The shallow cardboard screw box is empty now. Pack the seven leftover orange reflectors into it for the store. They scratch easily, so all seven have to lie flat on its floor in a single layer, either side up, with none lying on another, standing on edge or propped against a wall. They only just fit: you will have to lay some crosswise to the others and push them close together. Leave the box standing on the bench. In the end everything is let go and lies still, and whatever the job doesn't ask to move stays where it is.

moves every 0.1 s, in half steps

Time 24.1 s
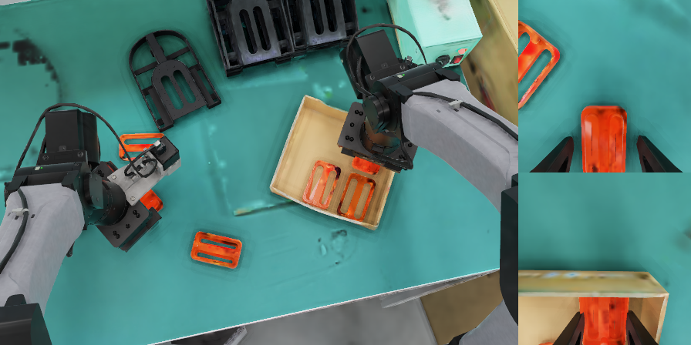C573 R540698319508599513593498463039 L454702297522596518566498425062

hold
hold
hold
hold
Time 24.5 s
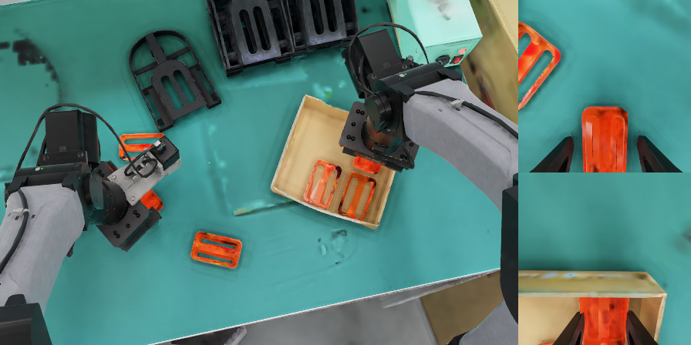C573 R540698319508599513593498463039 L454702297522596518566499425062

R498500502500498502514 L500500498500500500469
R498498502500498502506 L500498500500500500469
R498488502 L500498500500500500484
R496478499 L500496502500500500493
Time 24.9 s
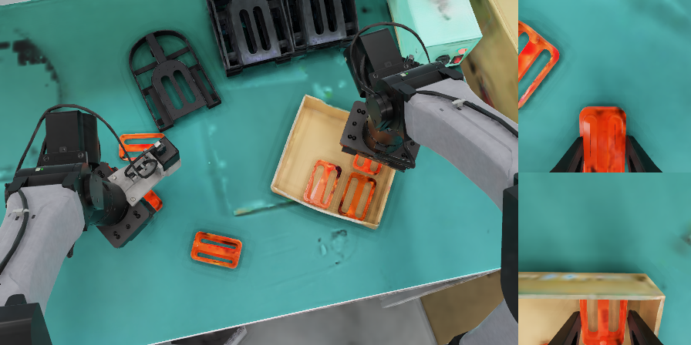C573 R541698319508599513593498464045 L454702297522596518566499425040

R496444499 L500494500500500500493
R494408499502498502500 L500490500500500500493
R498392481502476502500 L500462502
R501388457504454503500 L499436504
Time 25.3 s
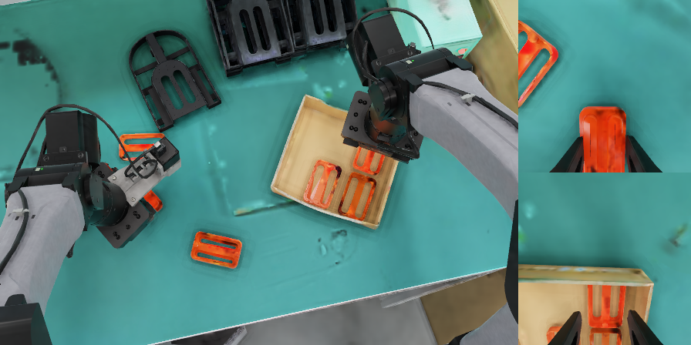C573 R540690320507599514595498468045 L455701296523596517566498425040

R507414418500418502500 L511400508502498500490
R510442394498392500500 L521372515506496499490
R514472372492374498500 L567390522504488501490
R512482372492364498500 L607424524500480500490
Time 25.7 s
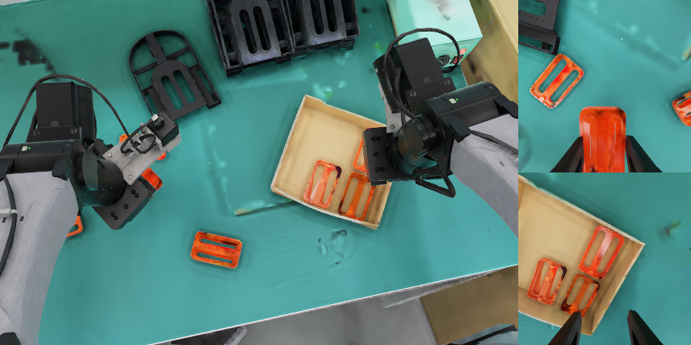C573 R543682306499599517599498516045 L460687301523595521568500426040

R507480377496360501500 L645464528496472501490
R503478378498356502500 L648482537495462503490
R503480378498356502500 L644494555497454505490
R503482376496358501500 L640498562499450506490
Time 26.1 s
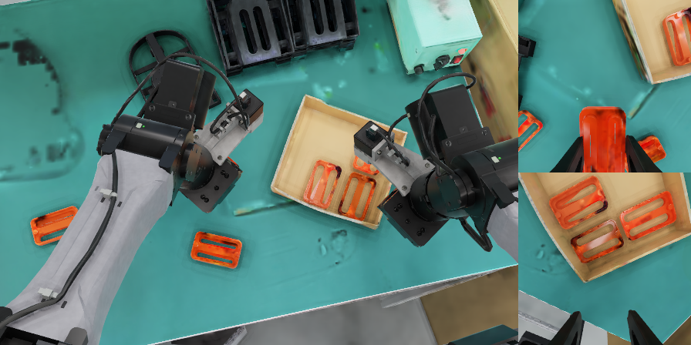C573 R545680290491599514567496574045 L487686305522596519574497433040

R502486392493382503500 L641496566501448506490
R501488408493404503500 L643492569505448505490
R499492436493438505500 L643492569505448507490
R497494454493464505500 L640496562503450507490
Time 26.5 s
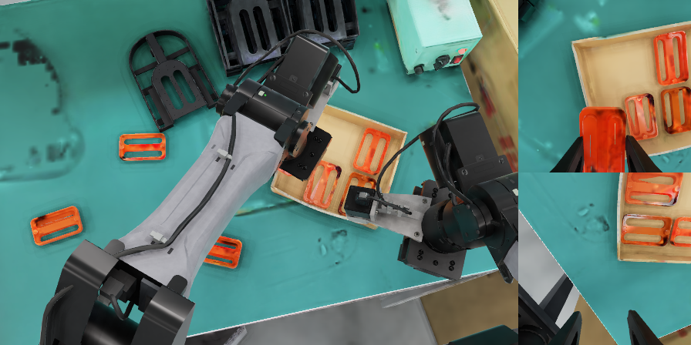C573 R546679281487599508531496595045 L511686315520595523583496445040

R497494467493482505500 L612510550502456509490
R496494473495490505500 L583524534500460510490
R495494474495494505500 L533538517500470512490
R495494474495496505500 L502548509500478512490
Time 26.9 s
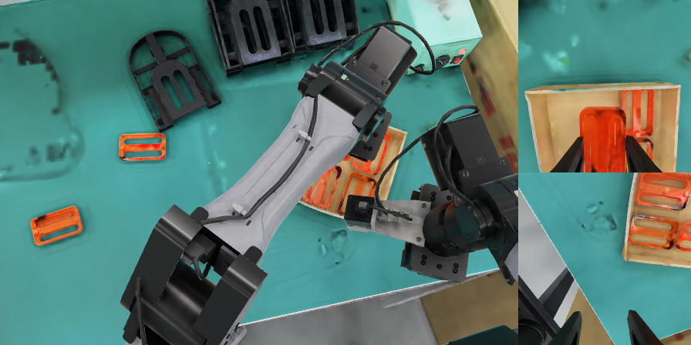C573 R546679279486599506523497597045 L530690321516596524591495459040

R494494478495498505500 L489540506504486511490
R497496485 L491532506506490509490
R498498491 L494522511507494508490
R499500496 L497512514509494506490
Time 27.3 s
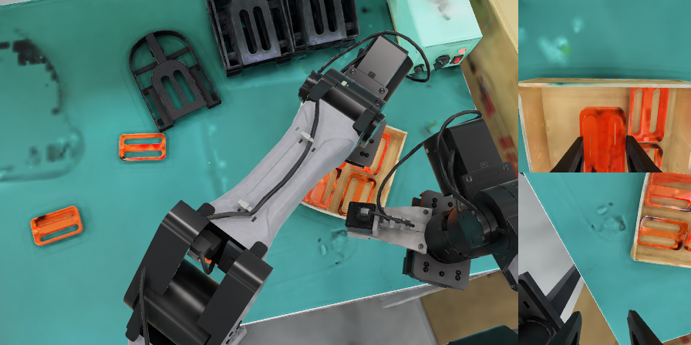C573 R546678277484599504523500597045 L529694320513596523593496463040

L499508514509496506490
L497510514509496506490
L498508512509496508490
L496508511507496508490
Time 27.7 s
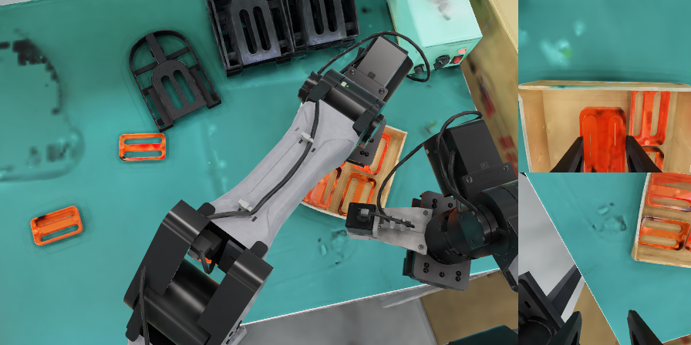C573 R546678276484599504523500597045 L528695321513596525593497463040

L498506510507498506490
L501506506503498505490
L504502503
hold
